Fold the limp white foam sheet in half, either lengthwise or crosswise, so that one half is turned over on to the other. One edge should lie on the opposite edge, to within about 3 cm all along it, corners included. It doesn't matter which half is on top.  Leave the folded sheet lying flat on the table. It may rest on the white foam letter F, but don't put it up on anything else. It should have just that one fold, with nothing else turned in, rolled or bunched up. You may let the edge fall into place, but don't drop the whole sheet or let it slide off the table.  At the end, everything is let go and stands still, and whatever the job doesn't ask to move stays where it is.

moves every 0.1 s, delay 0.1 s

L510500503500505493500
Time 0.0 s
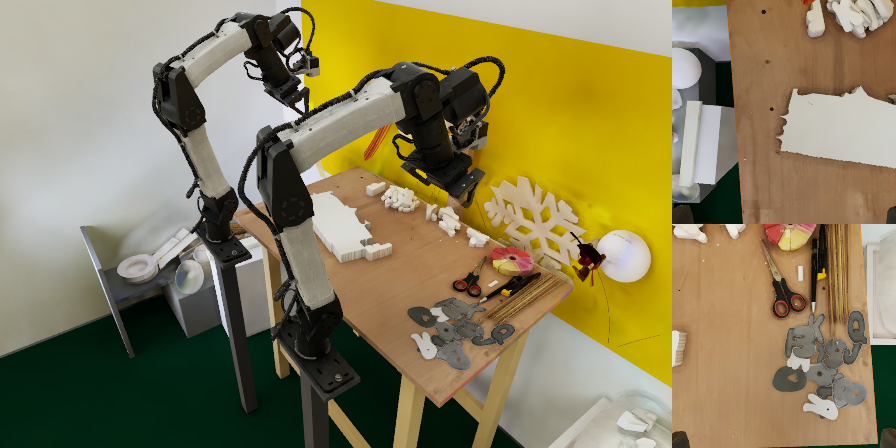C534 R553609433537588528558501419094 L474609543539589525554500416095

L520501507500510487500
L518513512497509485487
L513521515495508484487
L508526515495507485493
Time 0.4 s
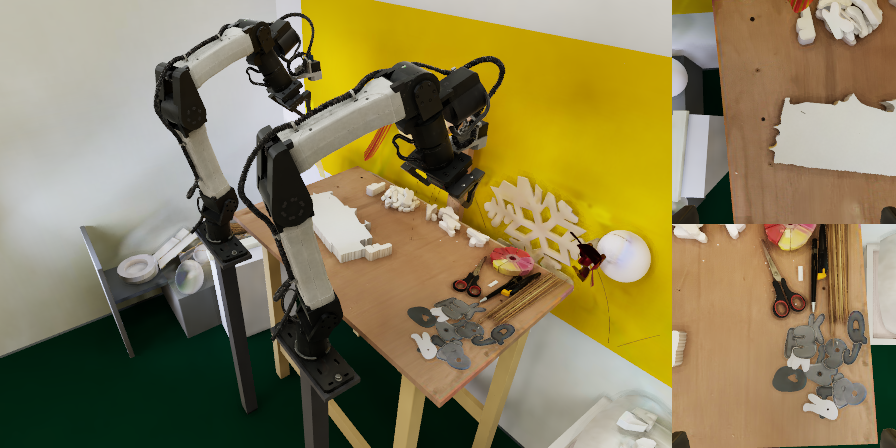C534 R553609433537588528558501419094 L477614545545587519552492415086

L507525514495507484489
L508524514495507483489
L508523513495507483494
L509526513493507484488
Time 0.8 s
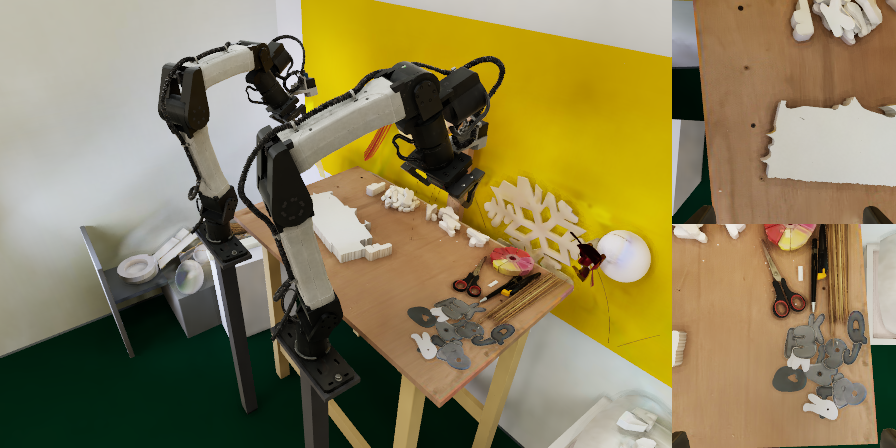C534 R553609433537588528558501419094 L475627550553584510550479416072

L509531512491507484488
L508532511490506485493
L507533509489506484487
L507532507489506483488
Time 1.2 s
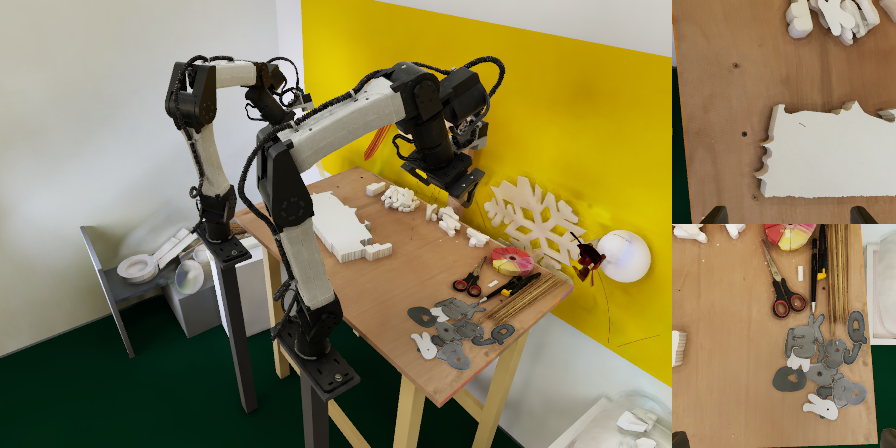C534 R553609433537588528558501419094 L475640554561579500547464419057

L507528505490505483494
L507529502489505483487
L507527501488505482487
L507521500490504483494
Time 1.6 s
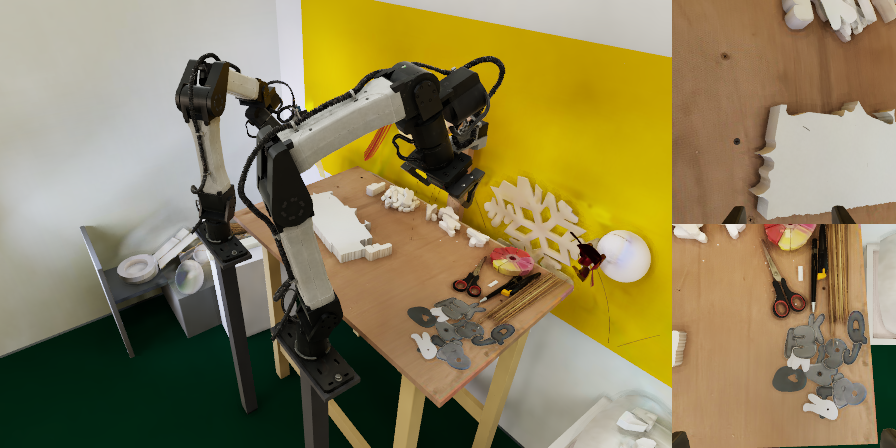C534 R553609433537588528558501419094 L475652556569572489541449424039

L505519497490503485500
L505513495491502487500
L504512495491502489500
L503511495491501491500
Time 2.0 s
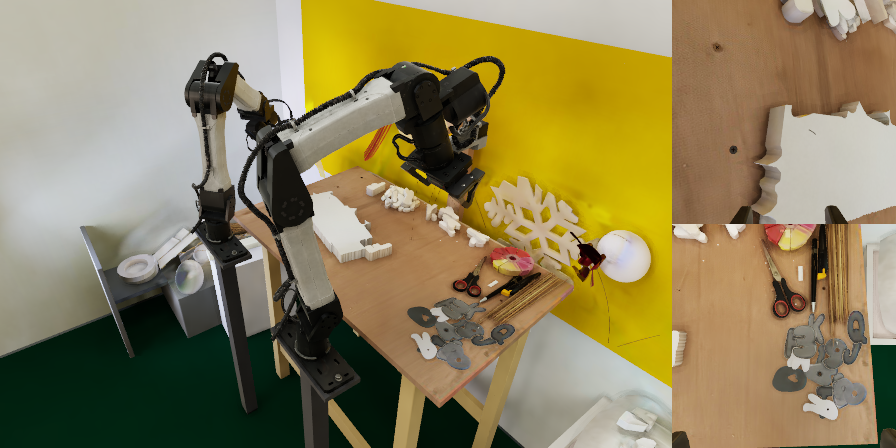C534 R553609433537588528558501419094 L476661556575564481535438429036

L502508495492501491500
L502506495492501492500
L502502495494500493500
L501501494494500493500
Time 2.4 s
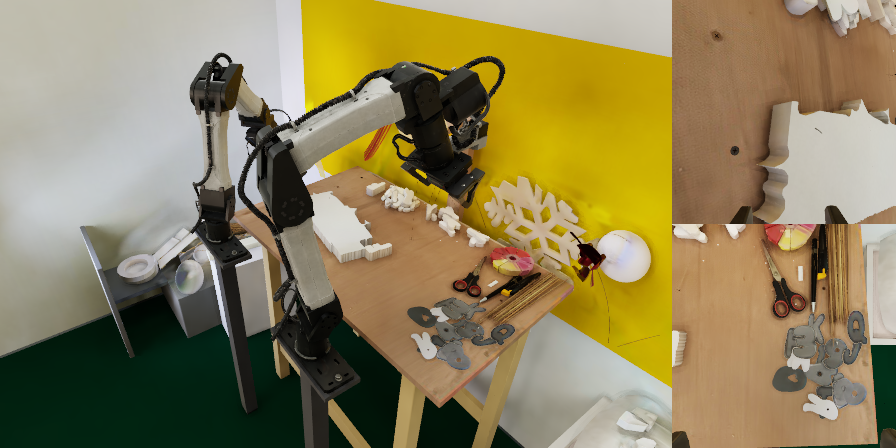C534 R553609433537588528558501419094 L476665556576560477532433433036

L501501494494500494500
L501503494493500494500
L501505494492500494500
L501502494493500494500
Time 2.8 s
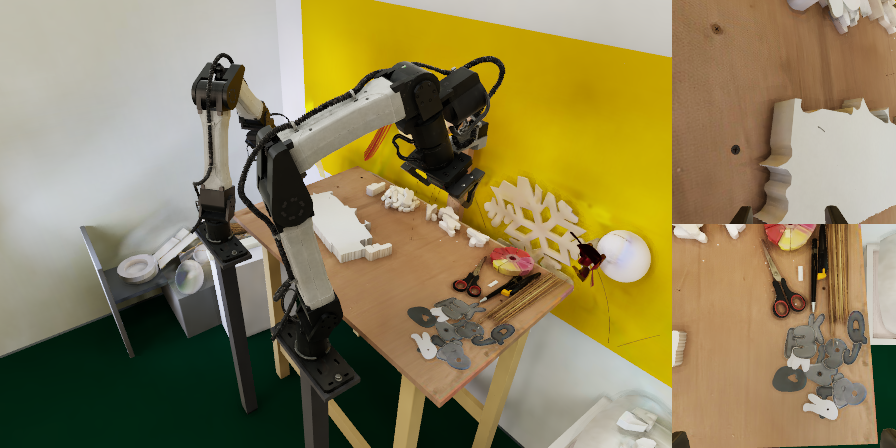C534 R553609433537588528558501419094 L476667556577559475532431434036

L501499495494499494500
L501496495495499495500
L501495495496500495500
L501495495496500495500
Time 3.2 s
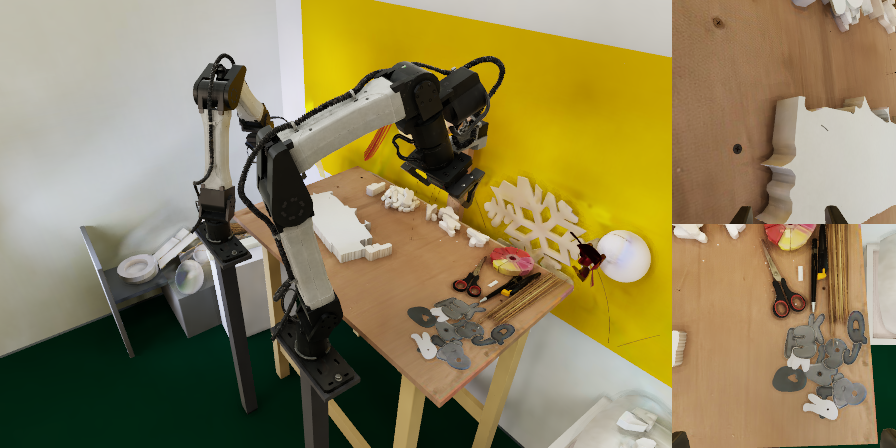C534 R553609433537588528558501419094 L475669556577558474531430436036

L501496495496500495500
L501496495495499496500
L501498494495500497500
L500499494496500499500
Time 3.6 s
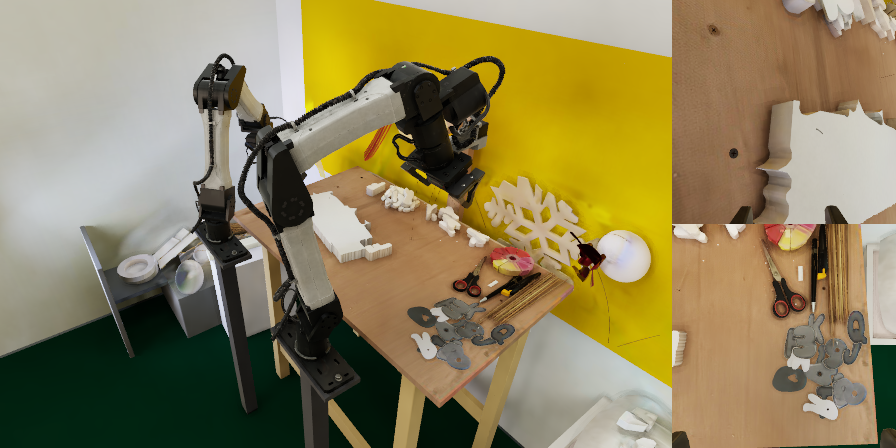C534 R553609433537588528558501419094 L476668556580555474529429436036

L499500495497500500500
L499500497
hold
hold
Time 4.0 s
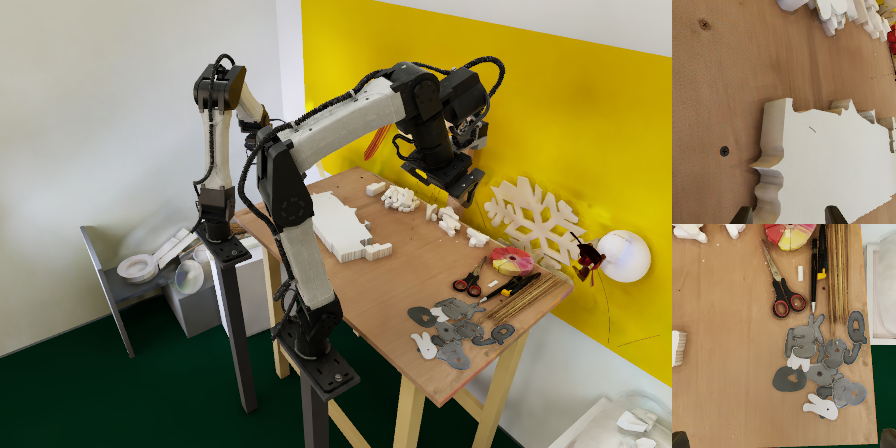C534 R553609433537588528558501419094 L476667555580553473528427438036

hold
hold
L503504504503499500500
L506508507505498499500
L508515503505498499500
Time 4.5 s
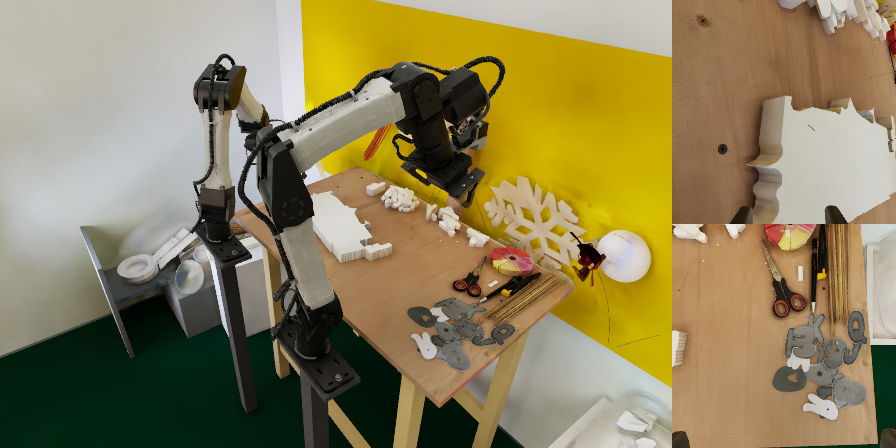C534 R553609433537588528558501419094 L476668554580553473528426439036

L511519501506498499500
L510514503505498499500
L511511501505500499500
L510509502505500499500
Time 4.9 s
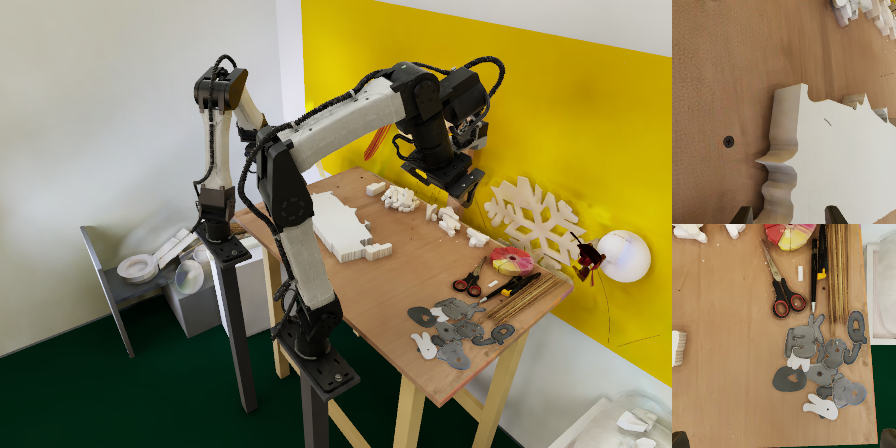C534 R553609433537588528558501419094 L476673552580554474530426440036

L509510498503501499500
L508510497
L508508499
L508505501503500499500
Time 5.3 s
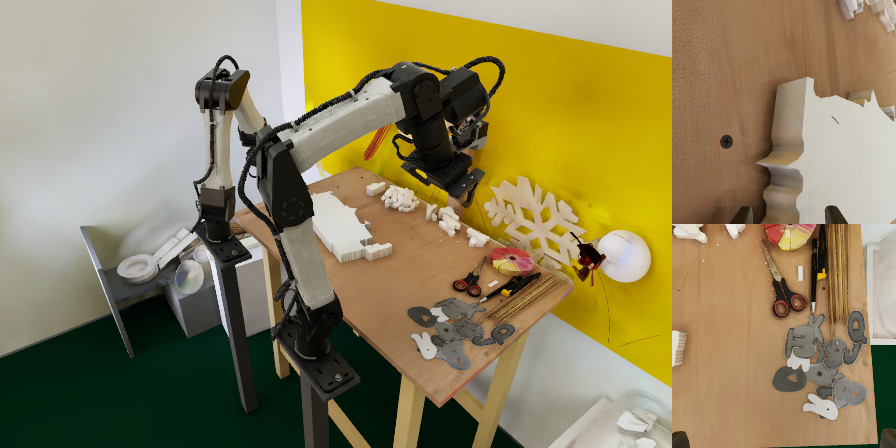C534 R553609433537588528558501419094 L477676549580554474530426440036

L508504501
L507505501502501499500
L507505499
L506504501495501496495
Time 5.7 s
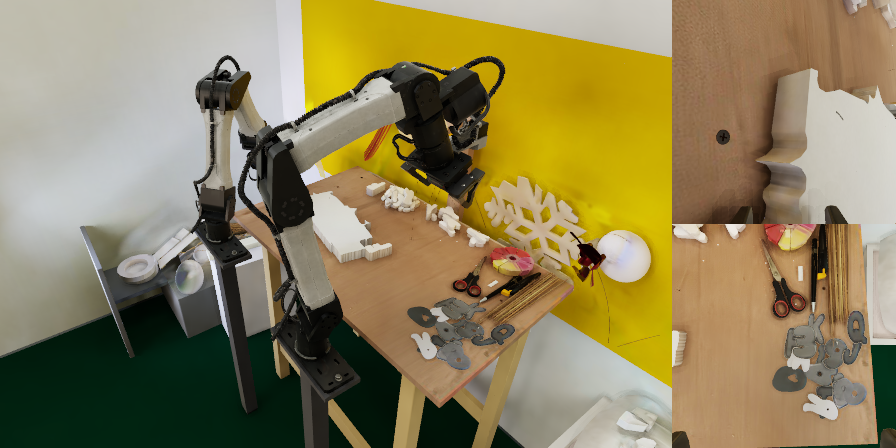C534 R553609433537588528558501419094 L477678548580554474530425441036

L506502503488501492495
L506500504490501493494
L505496505496501495494
L502496504501501498494
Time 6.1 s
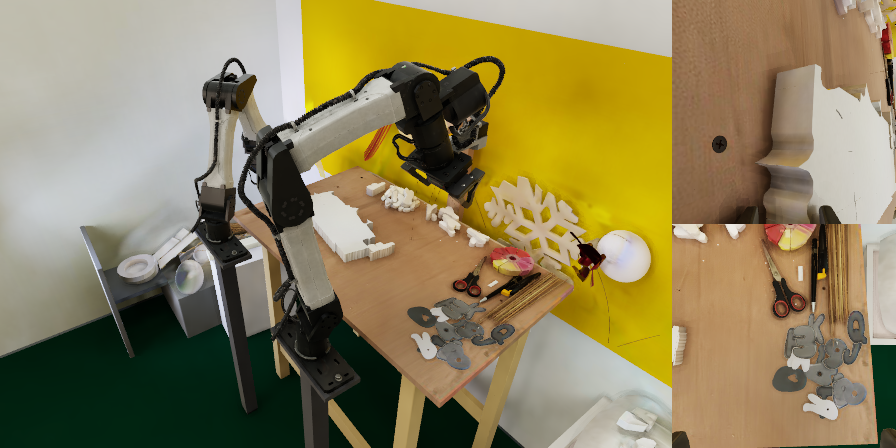C534 R553609433537588528558501419094 L479679547583545467526417450029

L502497504502501499494
L501498505502501500494
L501499505502500500494
L501499505502500500494
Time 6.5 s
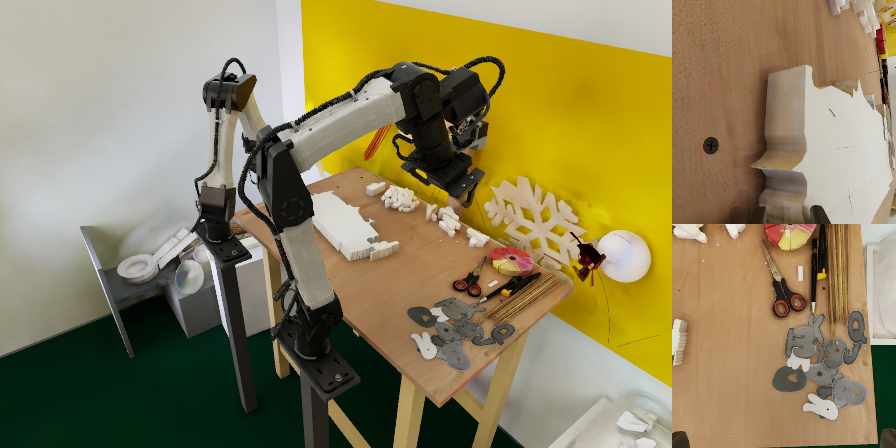C534 R553609433537588528558501419094 L479679547583544467524417450021

L501500504501500501494
L501501503501500501494
L500501502501500501494
L500502501501500501495
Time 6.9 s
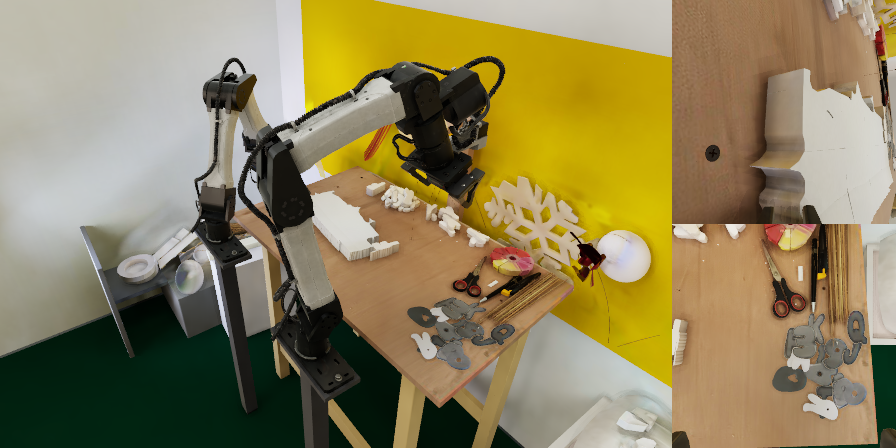C534 R553609433537588528558501419094 L479678548583544467524417449014

L500502500501500501495
L499502500501500501495
L499503500501500501495
L499503500501500501495
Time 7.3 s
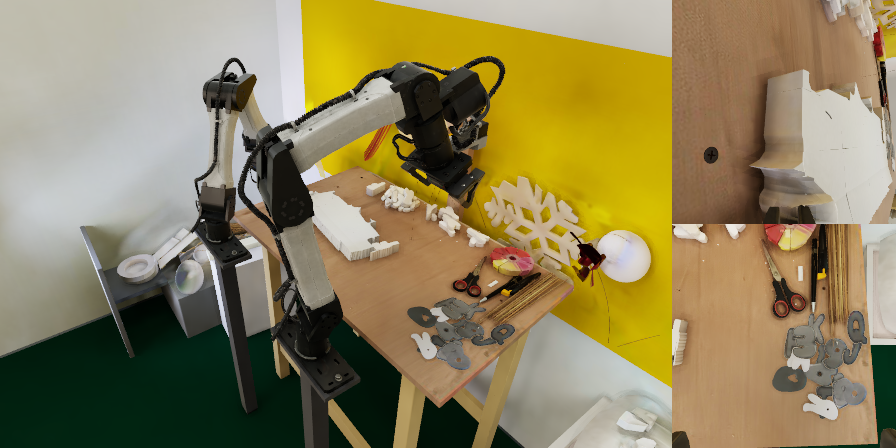C534 R553609433537588528558501419094 L480678548584544467523417449009

L499503500501500501495
L499503500501500502495
L499503500501500501507
L499503500
L499503500
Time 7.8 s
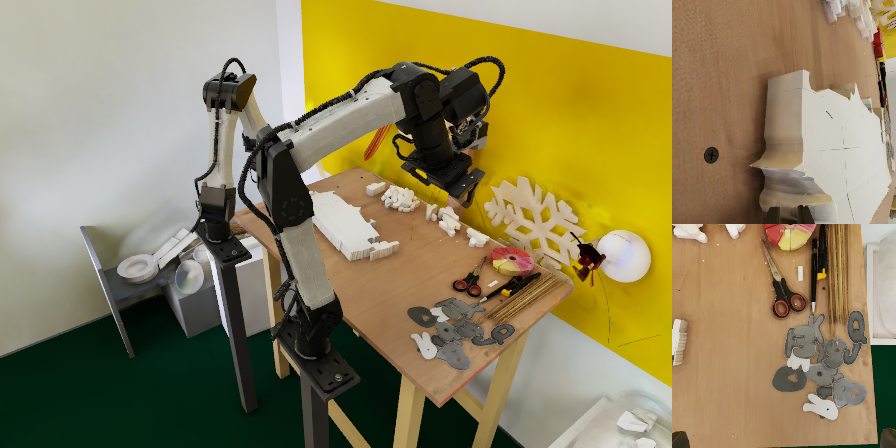C534 R553609433537588528558501419094 L480678548584544467523417450009

L499503500
L499503500
L499503499
L499503499
L499503499
L499502499
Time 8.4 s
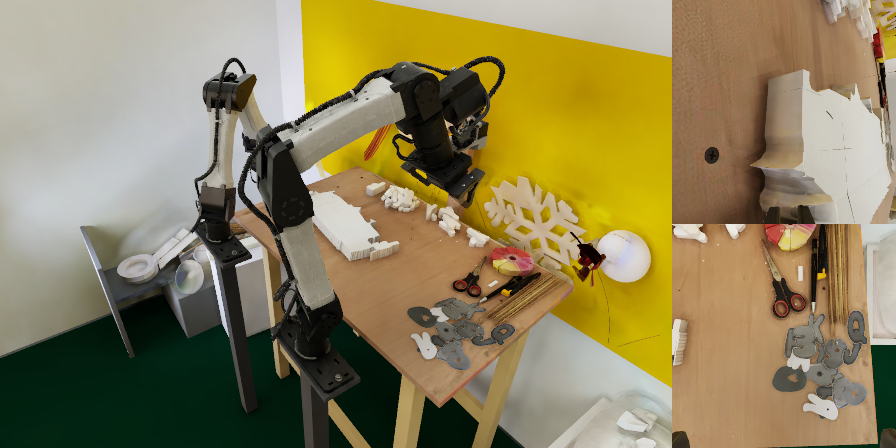C534 R553609433537588528558501419094 L480678548584543467524417450009

L499502499
L499502499
L499502499
L499502499
hold
L499502499
L499502499
L497500499501501504500
L494498499502501507500
L492489504508501510500
L491480508513500513500
L491470511517499514500
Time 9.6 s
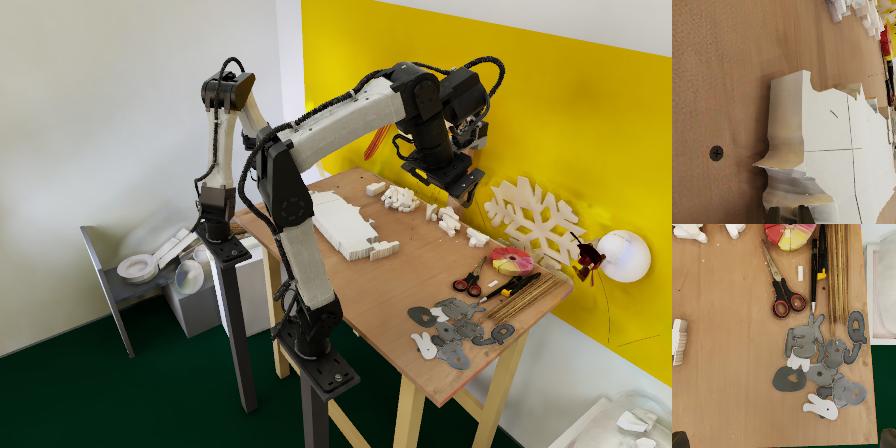C534 R553609433537588528558501419094 L478677549582549470527421445009

L494462510518499512500
L497458505518498510500
L500458498517498510500
L504458489516499510500
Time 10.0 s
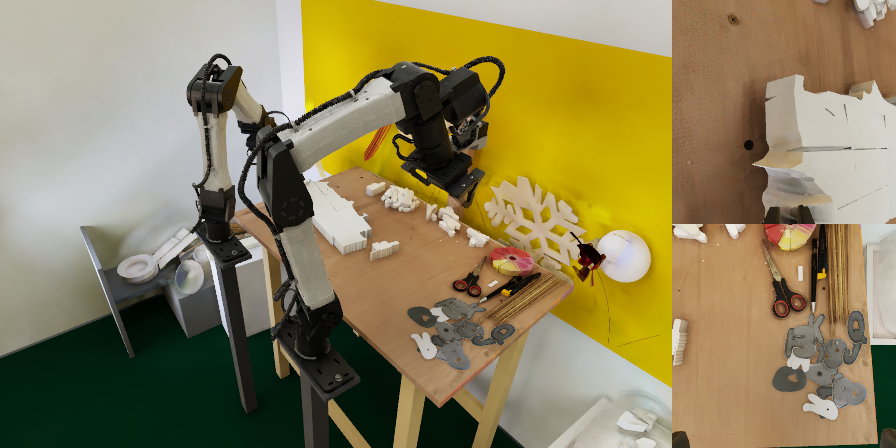C534 R553609433537588528558501419094 L475669555573567486539442428009

L505461482516498510500
L505464478516498510500
L505466477517497511500
L505467478518496511500
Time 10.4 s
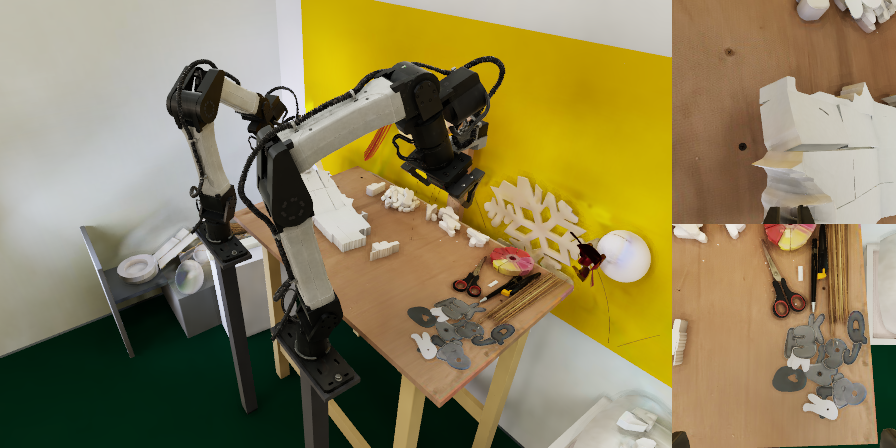C534 R553609433537588528558501419094 L477657552564576503545466417009

L504469477518495511500
L503471477519494511500
L503473477520494511500
L503475476520493511500
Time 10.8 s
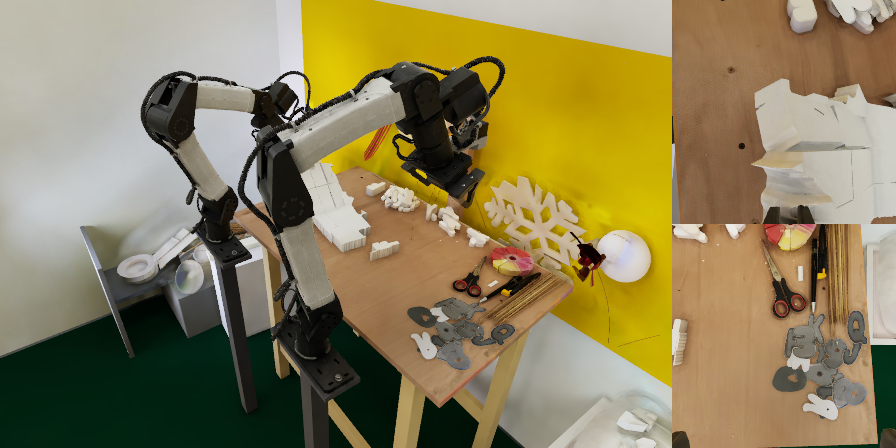C534 R553609433537588528558501419094 L481648544555580521547491412009

L503475476521493510500
L504476475522493509500
L506474476523493507500
L508474475523493506500
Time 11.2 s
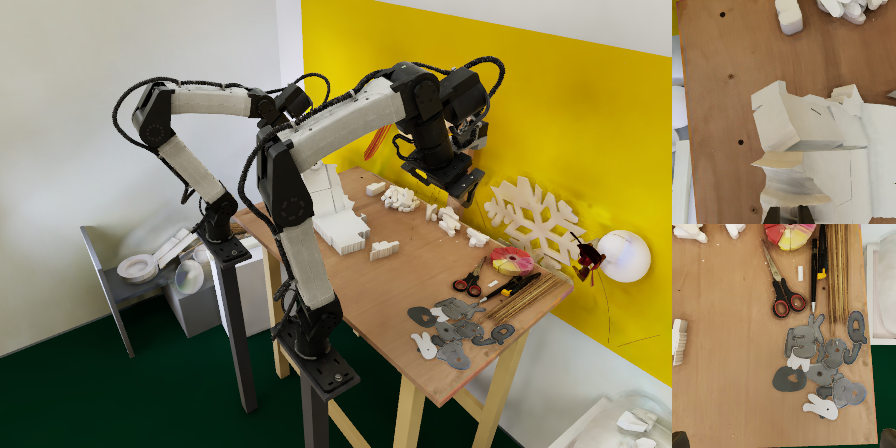C534 R553609433537588528558501419094 L485644533546580538544516412009

L509473475523494504500
L511477475523494504500
L511482475523494505500
L510487475523494505500
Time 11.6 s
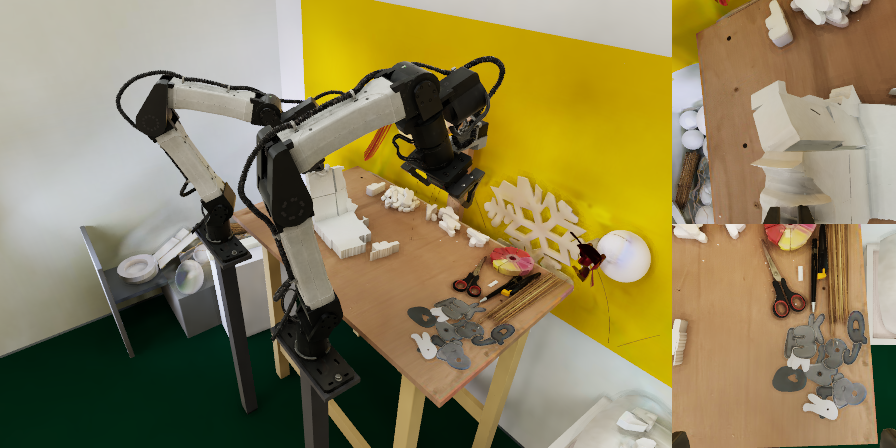C534 R553609433537588528558501419094 L491641521541574554539540417009

L510490475523495505500
L509496475522495505500
L508501475522496506500
L507505476521496507500
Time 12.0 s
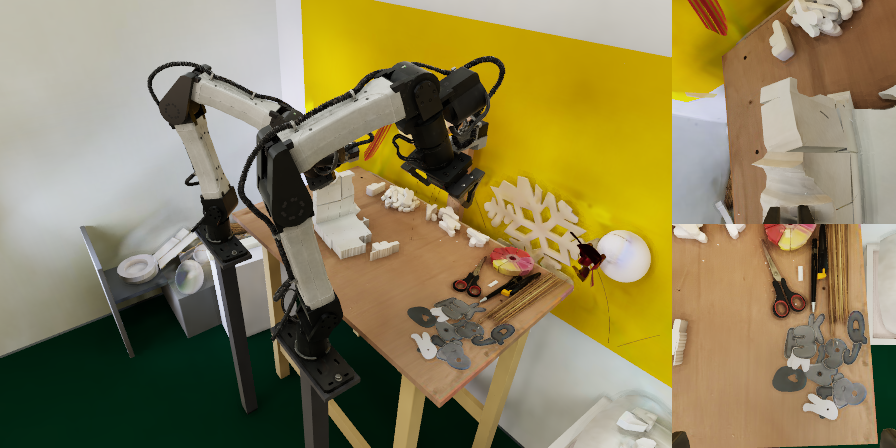C534 R553609433537588528558501419094 L497643510536562570534561428009

L506505477523497507500
L507503479522498506500
L506503481521499506500
L504499487517499505500
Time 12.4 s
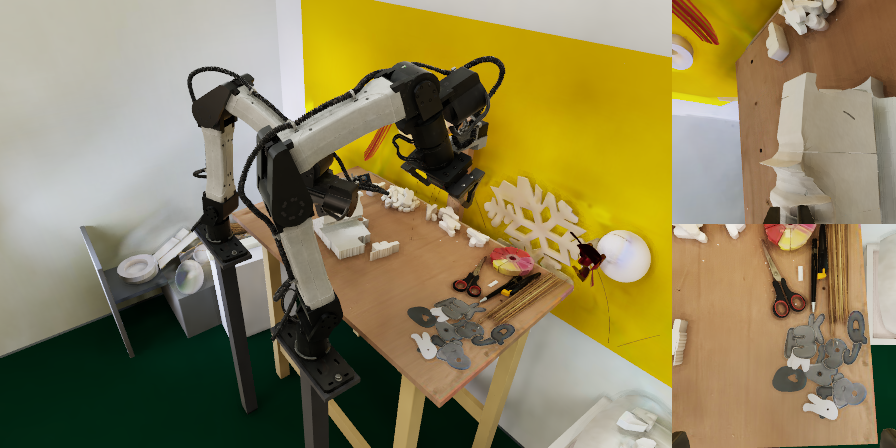C534 R553609433537588528558501419094 L501651500530550581527577442009

L503496491514500504500
L502494493512501504500
L503495493511501504500
L503495493509502505500
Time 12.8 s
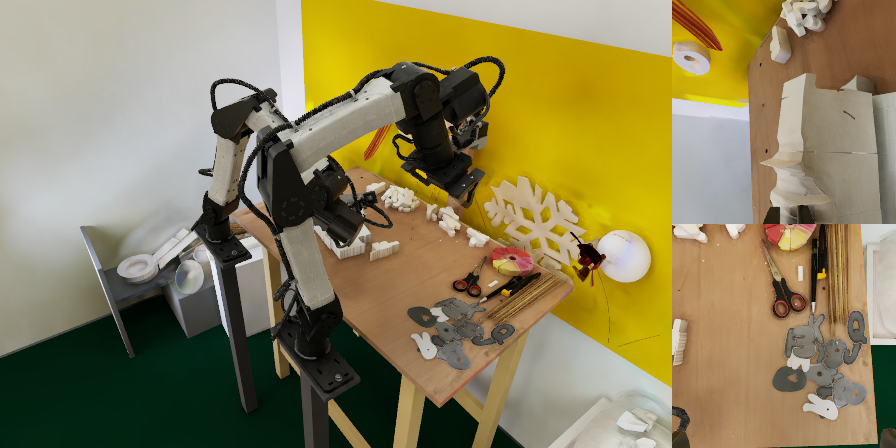C534 R553609433537588528558501419094 L503655497528542586524584452009

L502496494507501504500
L500497495506500504500
L500499495505500504500
L500501494505500504500
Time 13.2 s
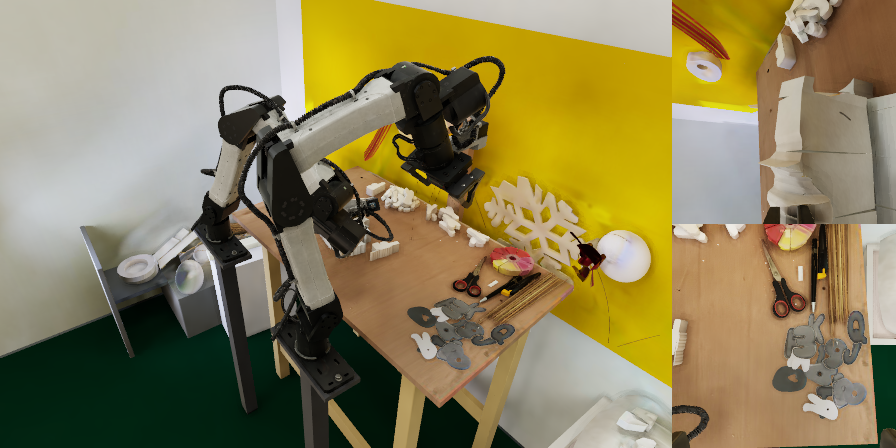C534 R553609433537588528558501419094 L504655495528537589521588457009

L500502494504500504500
L500502495503500504500
L499502497501499503500
L498501498500498503500
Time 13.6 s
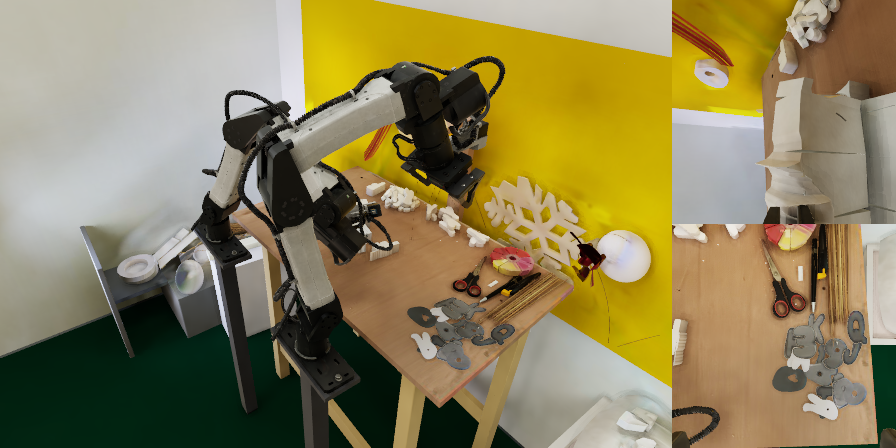C534 R553609433537588528558501419094 L505656494530534589519590460009

L497500498500498503500
L497500498500498503500
L497500499500498503500
L497500499500499503500
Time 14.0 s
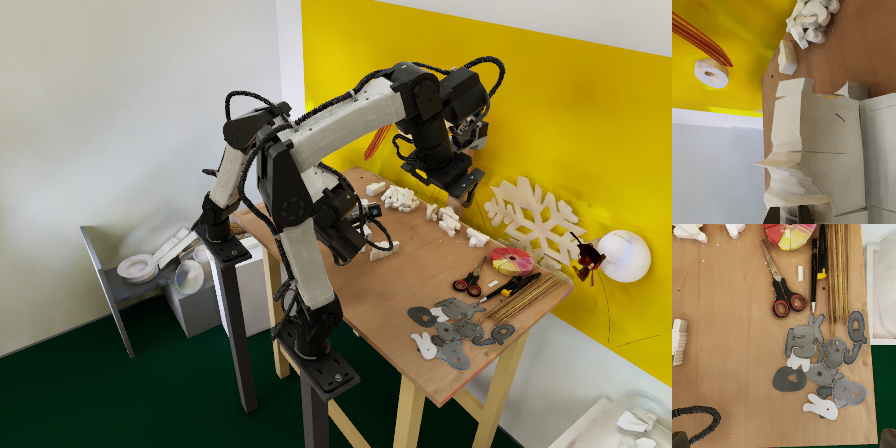C534 R553609433537588528558501419094 L505656494529533590519590460009

L496500499500499503500
L496499499500499503500
L496499499500499503500
L497500499
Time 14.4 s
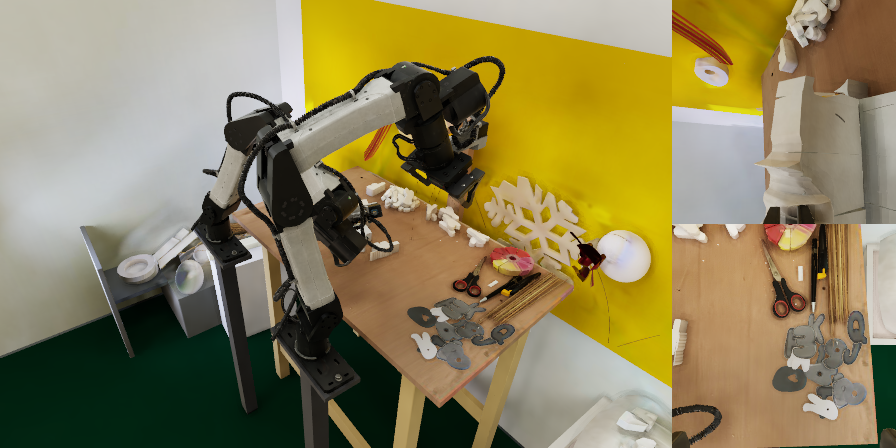C534 R553609433537588528558501419094 L505656494528534590519590460009

L497499500
hold
hold
hold
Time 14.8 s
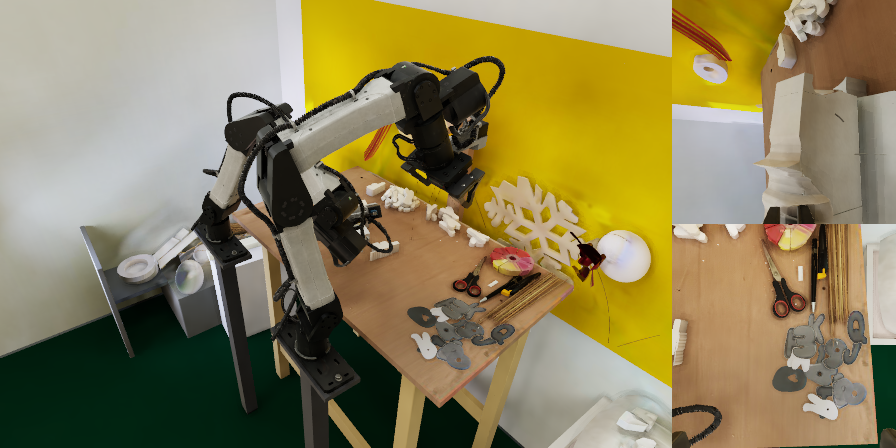C534 R553609433537588528558501419094 L504656493527535590518590460009

hold
hold
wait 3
L501502498500500500514
L501504497499499499508
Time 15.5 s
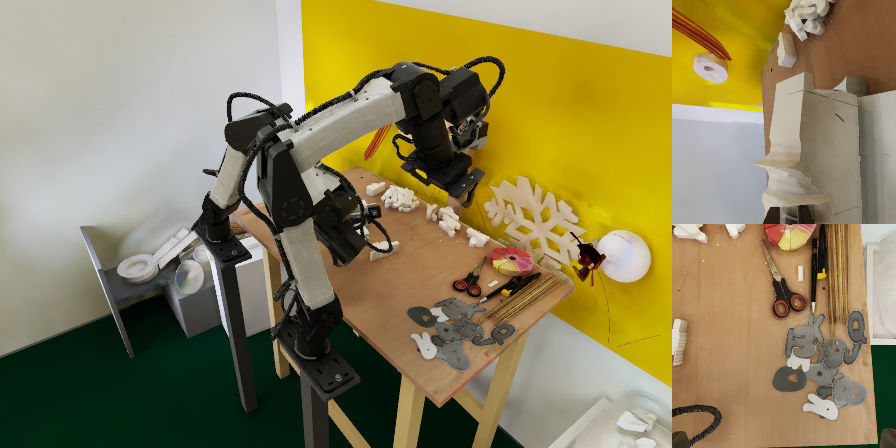C534 R553609433537588528558501419094 L504656494527535590518590460011

L503510490498499499507
L506515485497499499500
L508515479495499499509
L507514477493499498508
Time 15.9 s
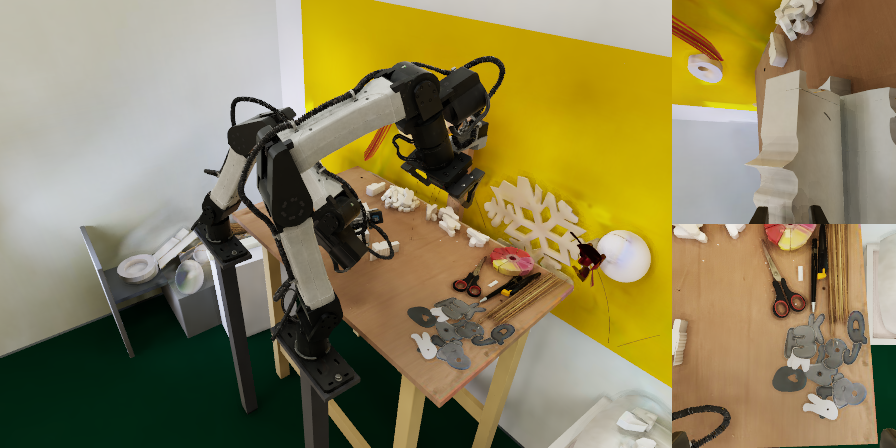C534 R553609433537588528558501419094 L505659490527536589517590459022

L506500477489499496513
L504489479486500495509
L500472486483500493511
L497455493480500491507
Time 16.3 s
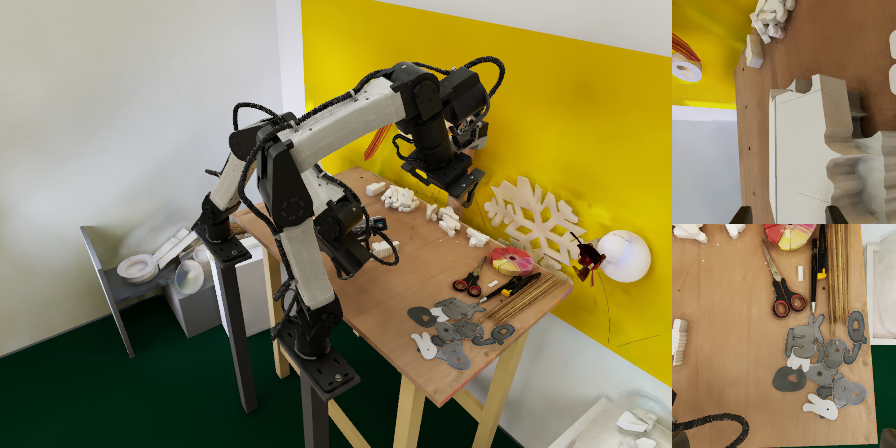C534 R553609433537588528558501419094 L507661483527544586517586451038

L496441500478500487500
L496437506479500485500
L497452507484499488500
L499467508489499491500
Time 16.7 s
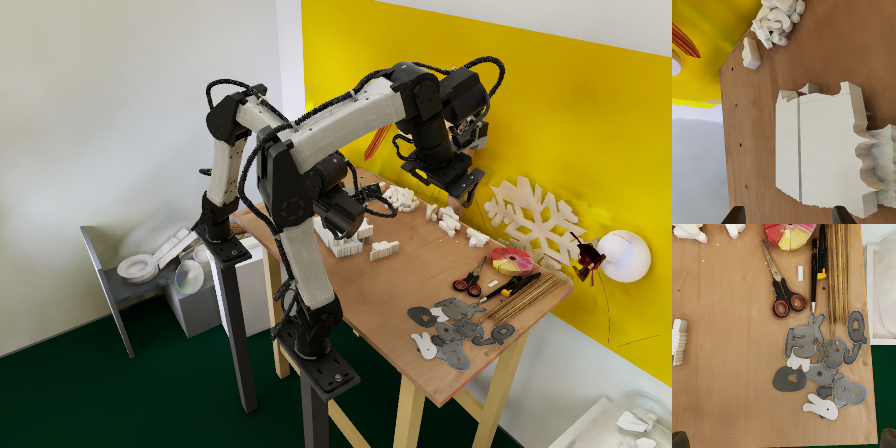C534 R553609433537588528558501419094 L504644482533556576526572435043

L502483507494499495500
L502490505496499496500
L503491504497499496500
L503490504497499495500
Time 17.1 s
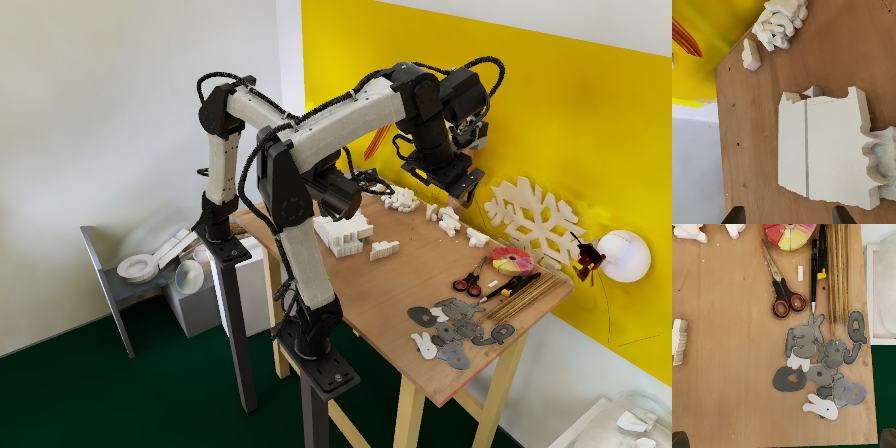C534 R553609433537588528558501419094 L504641483534559573528568432043

L503490504497499495500
L503490504497499495500
L503491504497499495500
L503494502498500496500
L504497500499500497500
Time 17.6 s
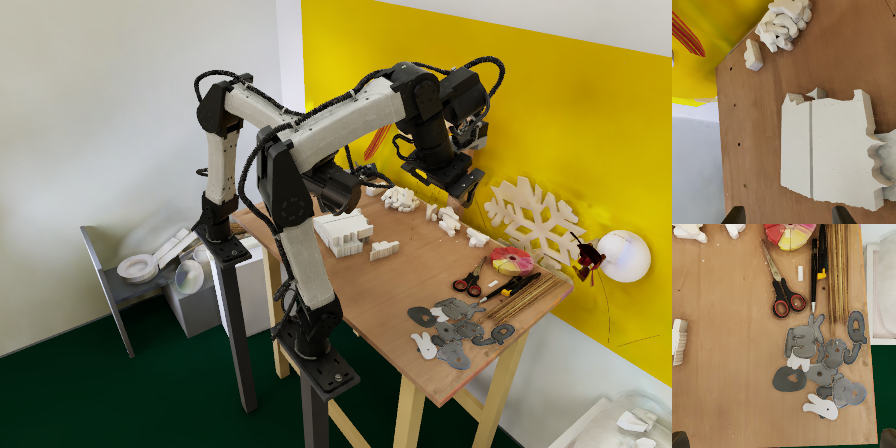C534 R553609433537588528558501419094 L504638484535560572529566431043

L504500498
L504501498
L503501498
L502501499
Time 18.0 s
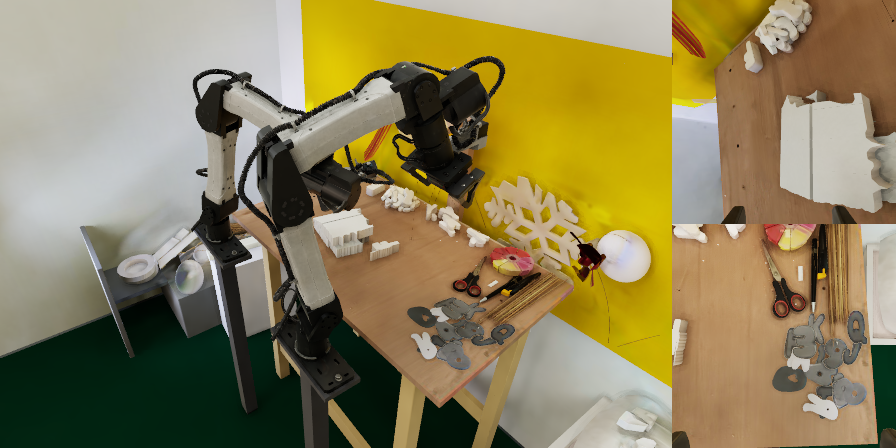C534 R553609433537588528558501419094 L504638484536560572530565430043

hold
hold
hold
hold
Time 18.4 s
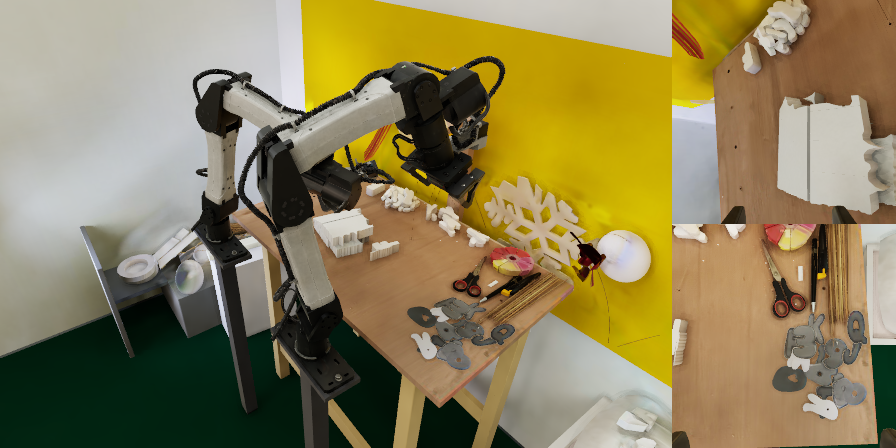C534 R553609433537588528558501419094 L504638484536560571531564430043

L508505497499501501500
L516510494498502502500
L528518494498501503495
L536527494498500505495
L532530495498500507494
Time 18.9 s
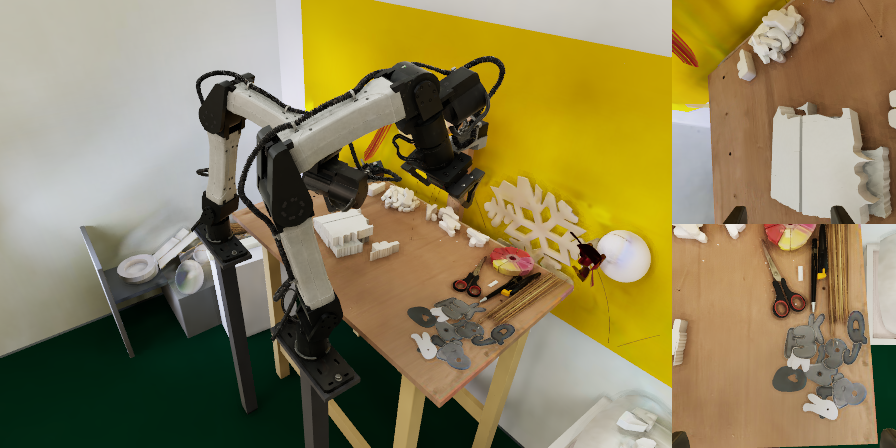C534 R553609433537588528558501419094 L509639483537561571531563429040

L532532495497500507494
L532531495496499508494
L530529495495499507494
L529533497495499508494
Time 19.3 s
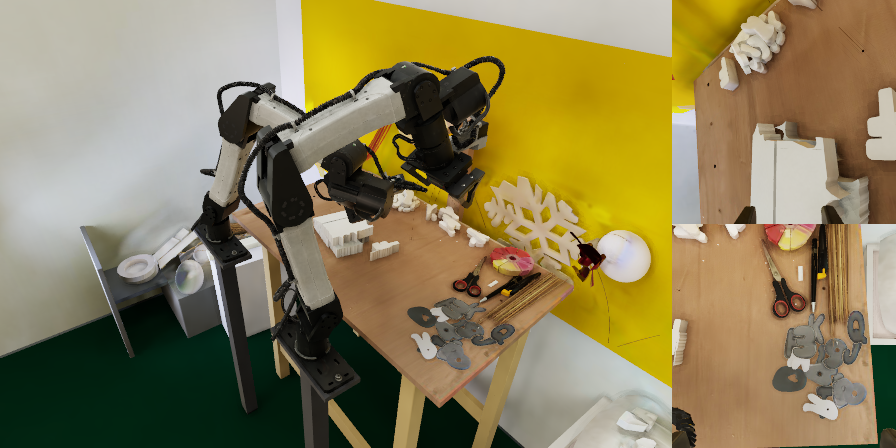C534 R553609433537588528558501419094 L520647483532563571529564429031

L528536499495499509494
L527534498495500508494
L524534500496499508494
L519531501496499507494
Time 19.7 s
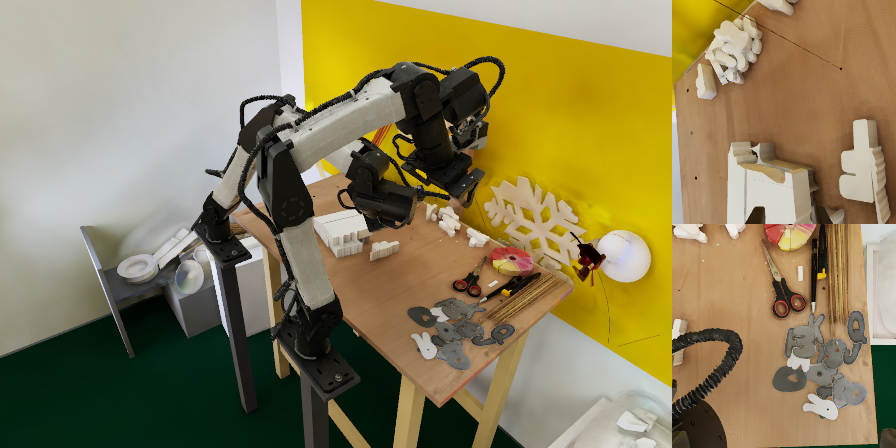C534 R553609433537588528558501419094 L530654483528567569528564428022

L517527501496499506494
L513525502496499506494
L511523501497499505494
L509522500497499505495
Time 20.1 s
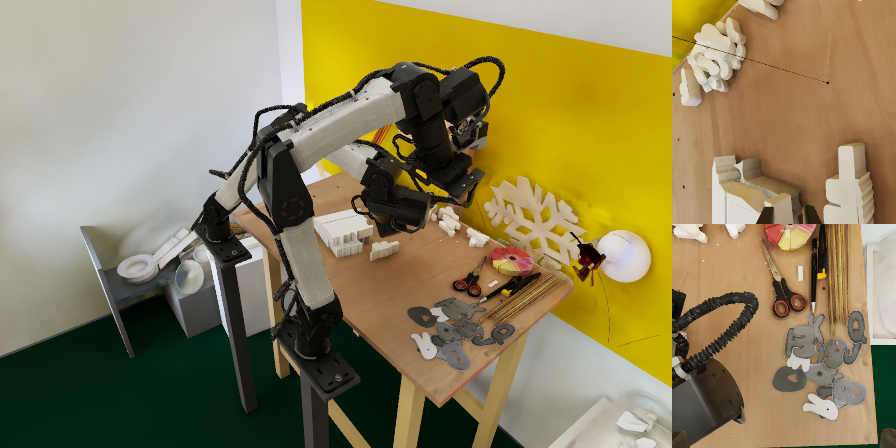C534 R553609433537588528558501419094 L535659485524569568527563427013

L505519499498500505495
L503519500498500505495
L503518501498500505495
L505519502497499504500
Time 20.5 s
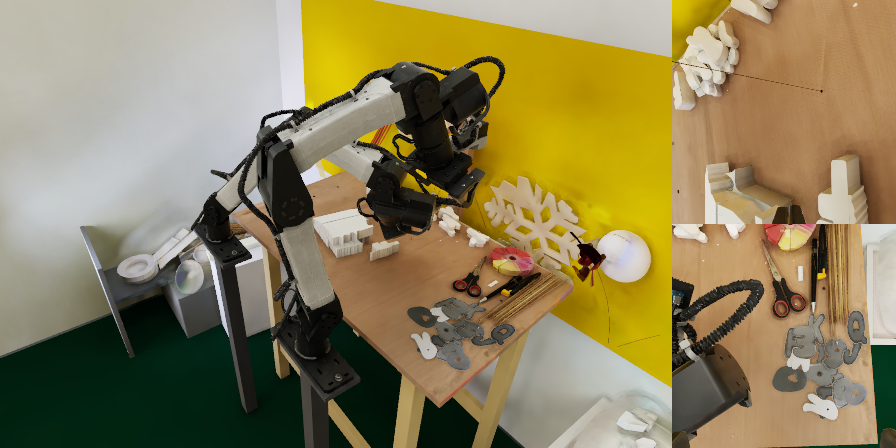C534 R553609433537588528558501419094 L538661485524569568527563427001

L505520502497499504500
L504520501497499504500
L502517499498499504507
L501516497498500504500
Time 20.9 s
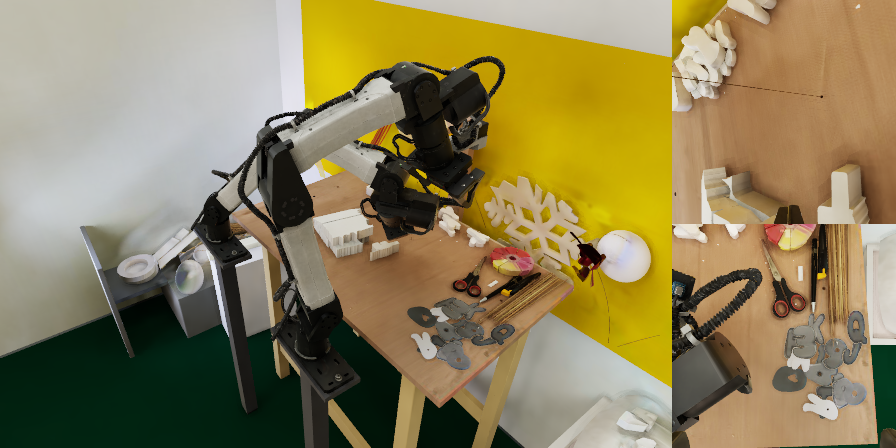C534 R553609433537588528558501419094 L539663487522570568528562427000

L500515497498500504500
L498514498498500504500
L498514498498500504500
L498513498499500504500
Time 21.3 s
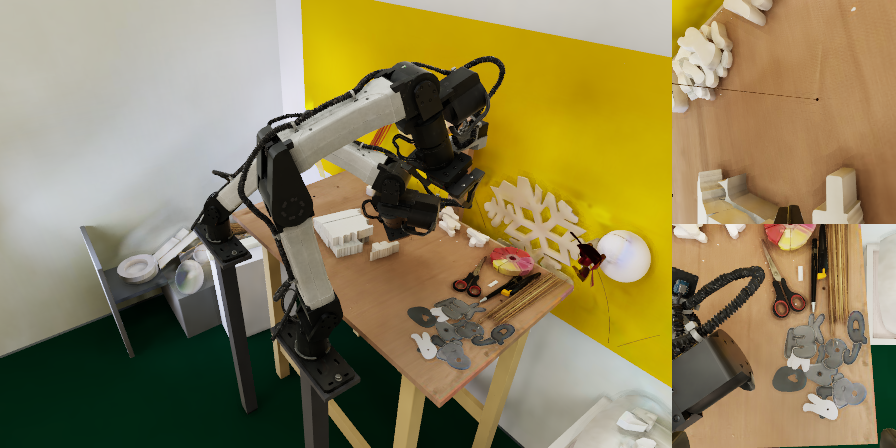C534 R553609433537588528558501419094 L540664486522570568528562426000

L499509499
L499504500
hold
L499497501
